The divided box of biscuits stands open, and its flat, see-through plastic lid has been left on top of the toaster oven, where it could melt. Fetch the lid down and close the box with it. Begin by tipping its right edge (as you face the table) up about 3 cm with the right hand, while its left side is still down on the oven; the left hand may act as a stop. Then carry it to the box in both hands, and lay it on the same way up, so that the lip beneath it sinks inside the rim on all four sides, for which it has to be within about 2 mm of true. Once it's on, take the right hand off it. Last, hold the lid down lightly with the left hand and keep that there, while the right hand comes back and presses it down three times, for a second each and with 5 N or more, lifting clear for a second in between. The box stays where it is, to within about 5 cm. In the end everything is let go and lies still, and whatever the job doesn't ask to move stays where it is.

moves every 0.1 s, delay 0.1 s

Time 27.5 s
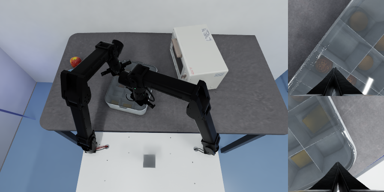C560 R491695346501600498572498431000 L460697395507599514591489539000

R500500504 L495507497498499503500
R500500504 L495507497498499503500
R500500504 L495507497498499503500
R500500504 L495507497498499503500
R501500504 L495507497498499503500
R501500503 L495507497497499503500
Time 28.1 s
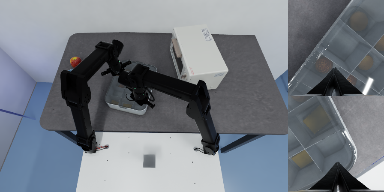C560 R491695347501600499572498431000 L460697395507599514591488539000

L495507497497499503500
L495507497497499503500
L495507497498499503500
L495507497498499503500
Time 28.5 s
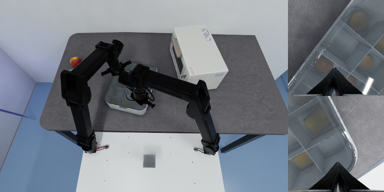C560 R491695347501600499572498431000 L460697395507599514591489539000

L495507497498499503500
L495507497497499503500
L495507497497499503500
R500506499 L495507497498499503500
R500512499 L495507497498499503500
R500519499 L495507497498499503500
R500522499500500500500 L495507497498499503500
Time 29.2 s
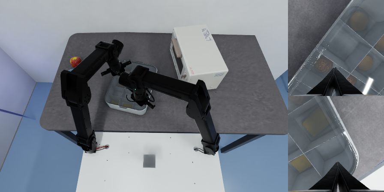C560 R491698347501600500572499431000 L460697395507599514591489539000

R500519499 L495507497498499503500
R501518499499500497500 L495507497497499503500
R501517499498500497500 L495507497497499503500
R501517499498500497500 L495507497497499503500
